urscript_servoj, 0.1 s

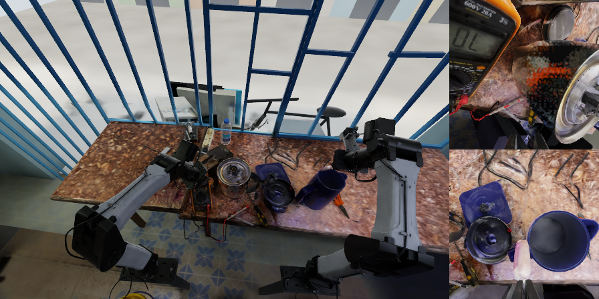R joints -14 90 113 -87 -9 -7, 323 -365 328, 46 4 -89, -8 -99 -9, 4. L joints -24 85 73 -50 19 -66, 308 114 193, 28 -48 -83, 52 -65 55, 16. Camera -83 30 858, 65 2 -76, 6 -100 2
servoj([-0.2480, 1.5691, 1.9646, -1.5155, -0.1531, -0.1136]) # right
rq_move(244) # right
servoj([-0.4119, 1.4863, 1.2686, -0.8664, 0.3355, -1.1484]) # left
rq_move(211) # left

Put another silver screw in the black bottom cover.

servoj([-0.3470, 1.6420, 2.0311, -1.4877, -0.0789, -0.2833]) # right
rq_move(249) # right
servoj([-0.2840, 1.4273, 1.0836, -0.8909, 0.1844, -1.5517]) # left
rq_move(199) # left
